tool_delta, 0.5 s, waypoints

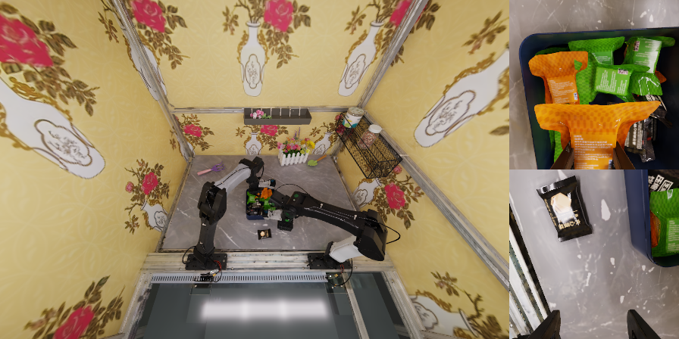R 131 767 283, -10 99 3, 18 -1 98, 54. L 17 775 463, 28 96 -8, -4 -7 -100, 31. Camera 882, -1 77 64, 100 1 0

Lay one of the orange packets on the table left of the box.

R500500500500500500501 L415511449502492500499
